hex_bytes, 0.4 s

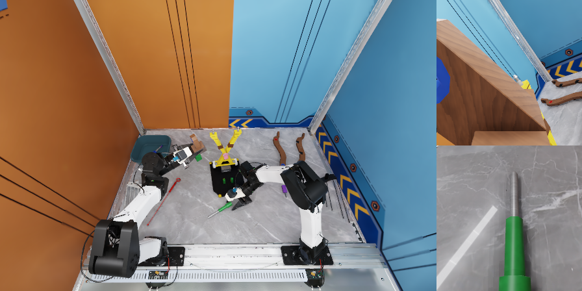R 51 863 345, -67 61 -41, -51 2 86, 45. L -89 553 459, 85 -15 50, 48 59 -65, 33. Camera 876, -1 76 64, 100 1 0

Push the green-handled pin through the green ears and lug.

7FE7FD80780080080088E800800800800800800FFF
